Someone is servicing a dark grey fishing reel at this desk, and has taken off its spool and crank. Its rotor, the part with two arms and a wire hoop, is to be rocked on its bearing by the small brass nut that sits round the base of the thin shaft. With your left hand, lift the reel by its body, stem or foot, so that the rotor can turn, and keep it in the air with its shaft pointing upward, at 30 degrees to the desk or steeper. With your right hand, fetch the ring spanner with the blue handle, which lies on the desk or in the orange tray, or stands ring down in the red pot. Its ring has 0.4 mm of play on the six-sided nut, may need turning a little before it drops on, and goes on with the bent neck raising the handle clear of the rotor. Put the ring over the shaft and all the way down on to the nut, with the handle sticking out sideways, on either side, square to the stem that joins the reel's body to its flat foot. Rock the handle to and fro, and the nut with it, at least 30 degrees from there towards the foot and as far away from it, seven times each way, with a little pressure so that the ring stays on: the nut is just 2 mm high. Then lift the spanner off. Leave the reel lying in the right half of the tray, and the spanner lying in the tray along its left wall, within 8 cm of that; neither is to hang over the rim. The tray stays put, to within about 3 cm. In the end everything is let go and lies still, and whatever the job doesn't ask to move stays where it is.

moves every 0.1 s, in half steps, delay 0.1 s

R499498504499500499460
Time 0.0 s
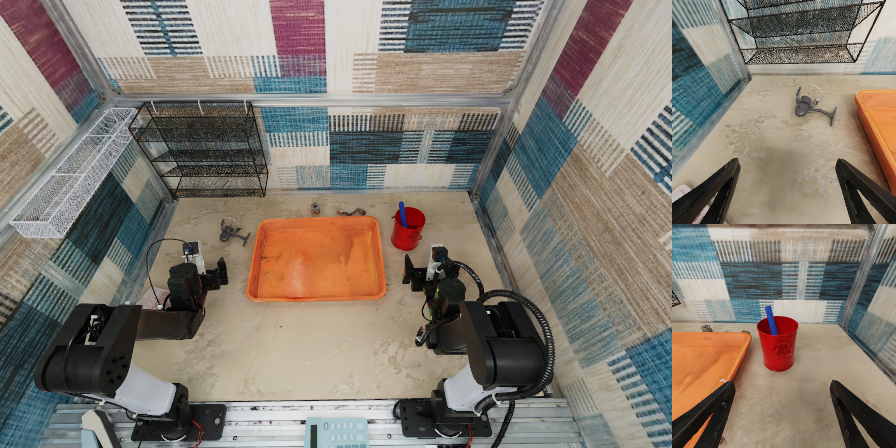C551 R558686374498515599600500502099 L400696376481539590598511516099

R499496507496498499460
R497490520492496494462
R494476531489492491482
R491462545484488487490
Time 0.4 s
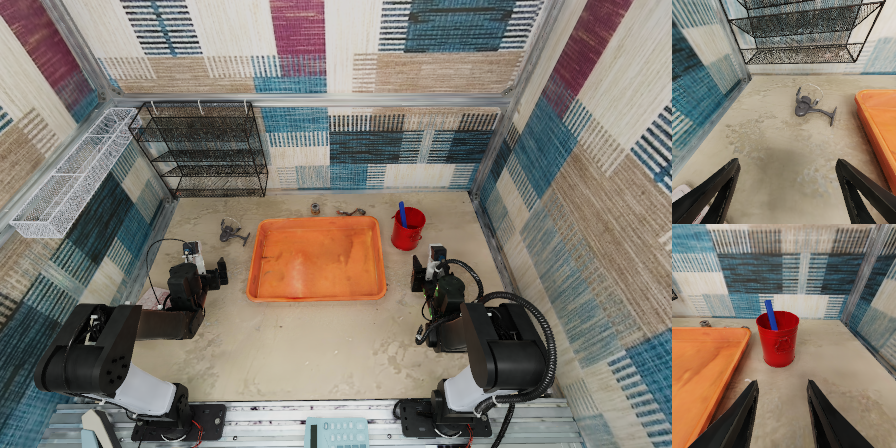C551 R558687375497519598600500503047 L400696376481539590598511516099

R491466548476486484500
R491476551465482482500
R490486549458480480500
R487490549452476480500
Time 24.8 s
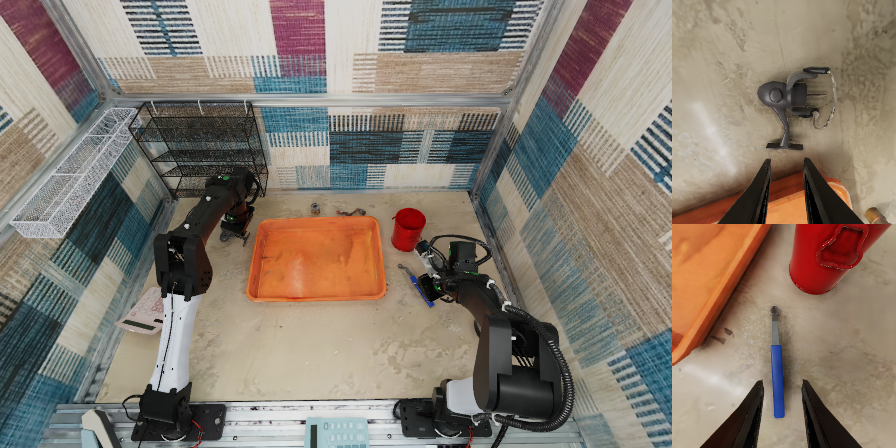C551 R559704363482584551590494543041 L419704409483597518531487594034

hold
R494504503 L496504504
R490508507497496500500 L492508506500502497500
R483518514493494501500 L484518510
R482530521490492501500 L480526514497502494500
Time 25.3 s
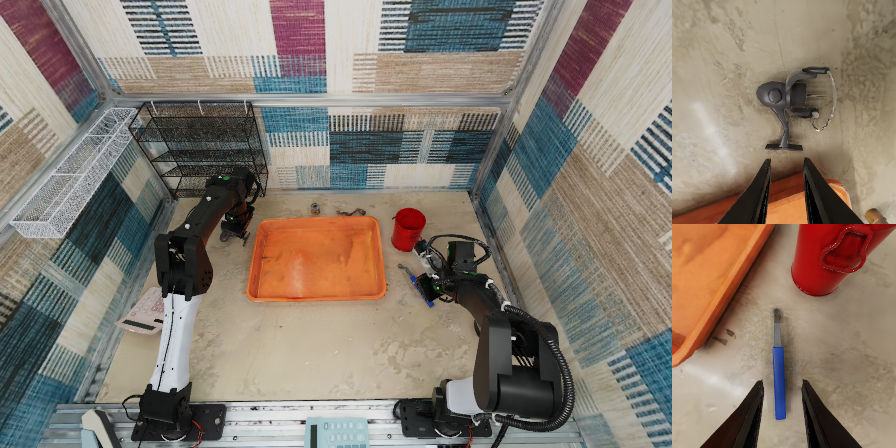C551 R558704363481584551590493544041 L419705410483597518531488594034

R482542524484492501500 L482538516496502496500
R484546521483494503500 L480544514494500494500
R489542517484496501500 L483540506493500496500
R491540514486496500500 L489532506496502496500
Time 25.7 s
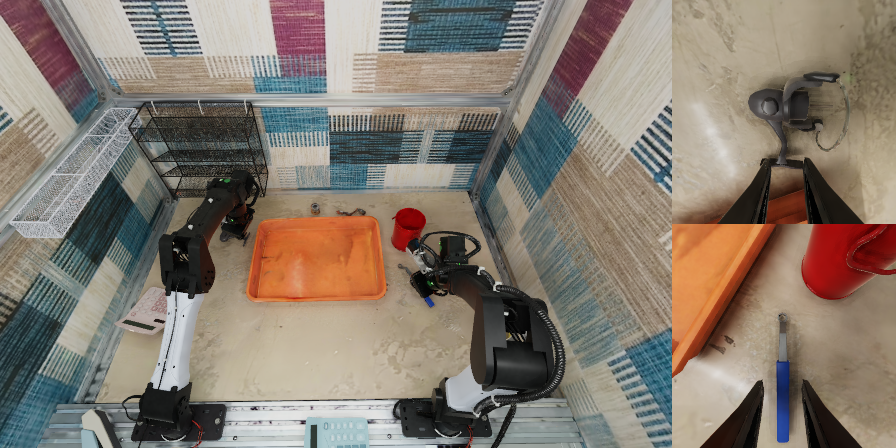C551 R555708367479587545588497547041 L417711412483597516530490595034

R494536508487498501500 L492522506
R496532507489498500500 L493516504499502496500
R497524503492498500500 L492514506
R499518501493498501500 L492512506
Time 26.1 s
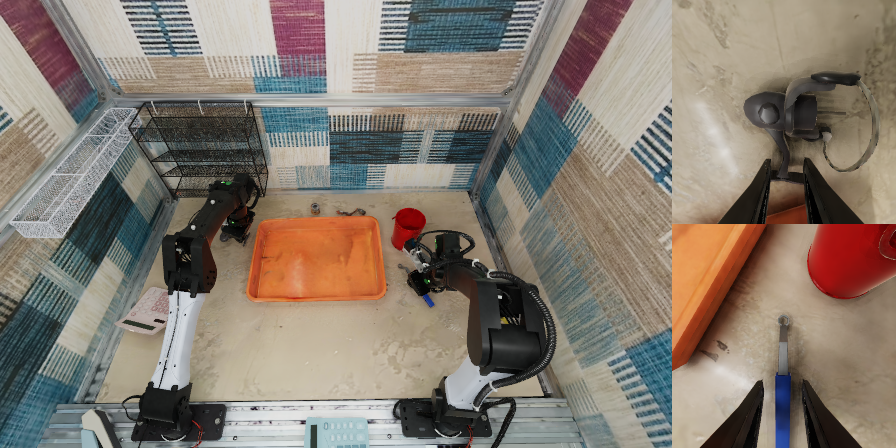C551 R555712368478589541588499548041 L416714412483597514530491595034

R500516500493500501500 L493508507
R499516499493500501500 L493504507
R500516497493500501500 L494502508
R499516496493500501500 L493502507
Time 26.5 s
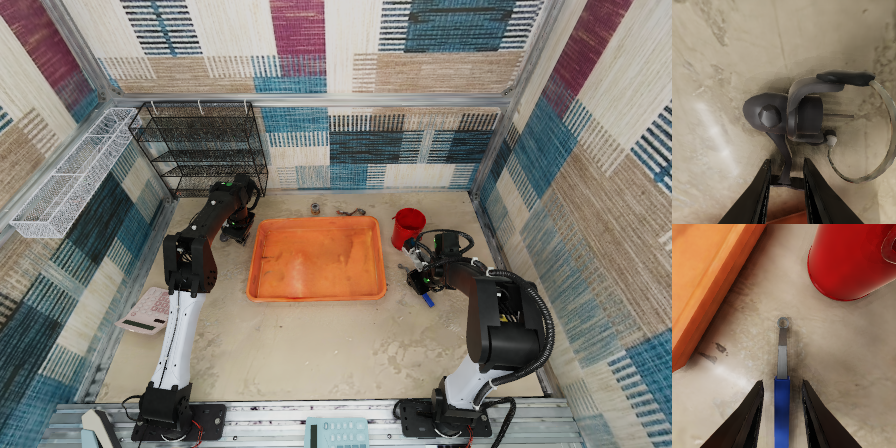C551 R554712369478589541587499549041 L416715412483598513530492595034

R499516496493500501500 L493502507
R499516496493500501500 L493502507
R499516496493500501500 L494502506
R499516496493500501500 L494502506
R499514496 L494502506
R499508496 L494502506
R499504496 L494502506
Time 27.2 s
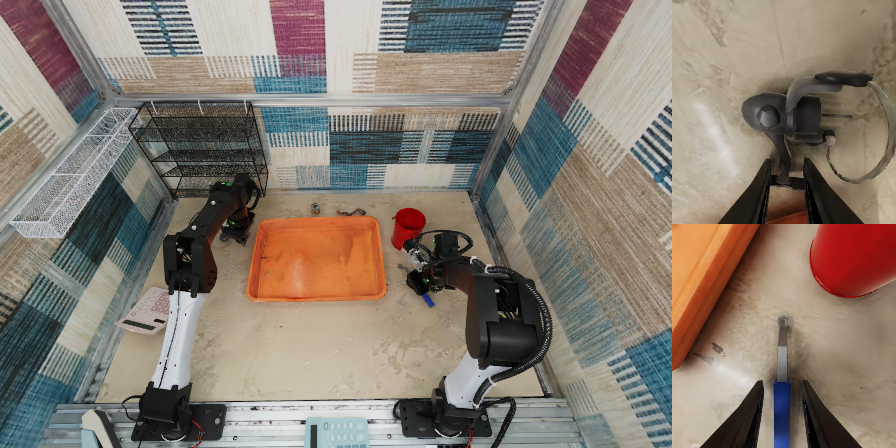C551 R554714369478589539587500549041 L416715412483598514530492595034

L494502506
L496502504
L496502504
L497502503
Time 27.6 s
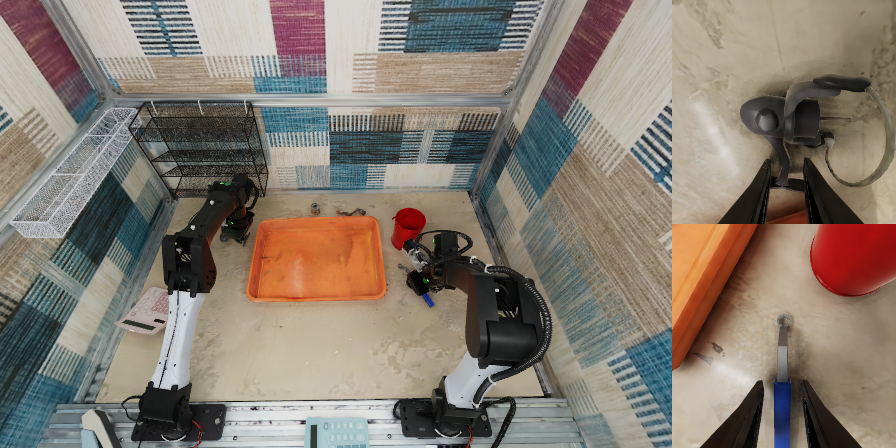C551 R554714369478590539587500549041 L416715412484598514530491595034

hold
hold
hold
hold
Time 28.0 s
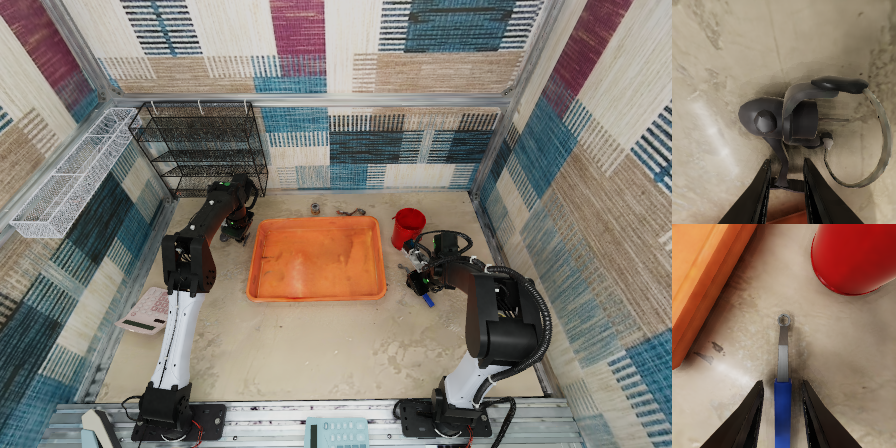C551 R554714369478590538587501549041 L416715412485598514530491595034

R500500500500500500460 L497502500499500499465
R500500500500500500460 L499502499499500499466
R500500500500500500482 L500502500499500499487
R500500500500500500486 L501502499500498500490
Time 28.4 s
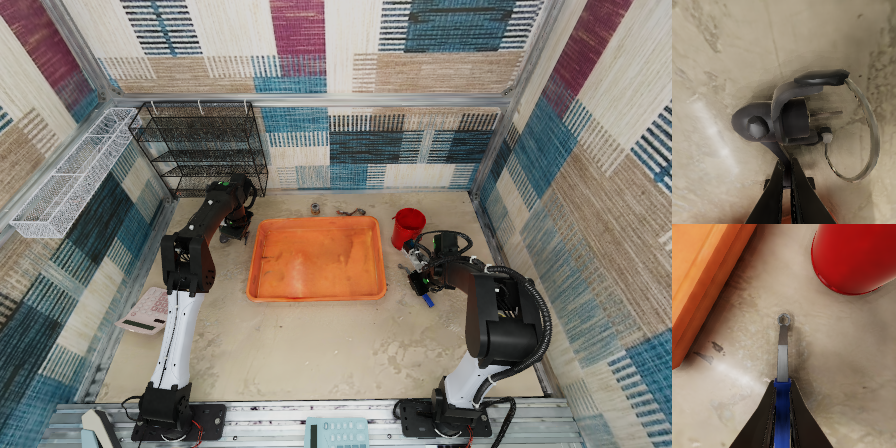C551 R554714369478590538587501549015 L415715413485598514531491595010

R500500500500500500486 L501502499500498500490
R500500500500500500486 L501502499500498500490
hold
L503502497
L503502497
L503502497
L501502496
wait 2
L501502496
L501502496
L501502496
L501502496
L501502496
L503502497
R500498500 L501496496
R500494500 L501488496
R500488500 L503470497
R500480500 L504454499503500500490
R499470501 L507436496504502499490
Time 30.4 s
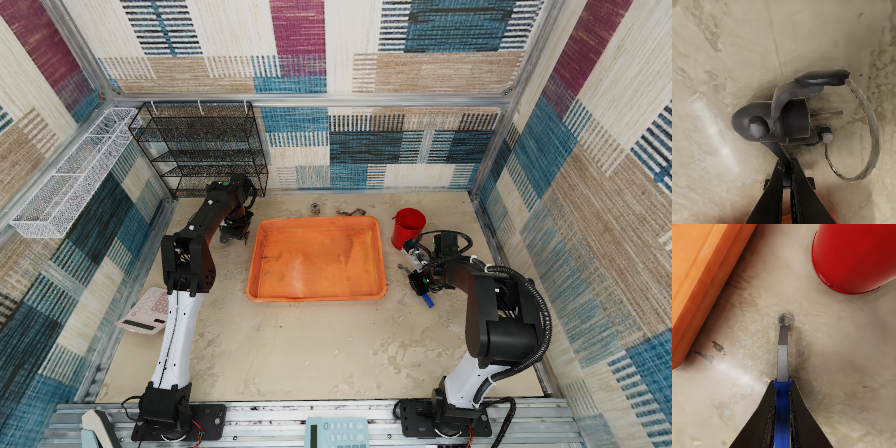C551 R554714368478590537587501549015 L415715413486598514531491595010

R497460503503498500490 L510424490507504499490
R492446500506494500490 L518412482511508494490
R489434497507492501490 L527398479517512492490
R479424490507488501490 L542380469525518486490
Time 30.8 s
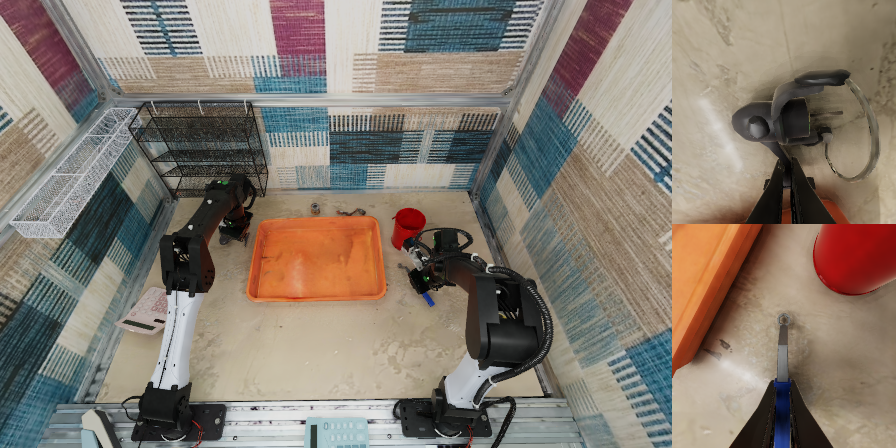C551 R554711368478591535587502549015 L416714408488599510531494595010

R472420486507482501490 L555372473537524480490
R460422477506476503490 L571370461541532473490
R455424469506472503490 L588372455545538469490
R448424462506468503490 L601372448550544465490
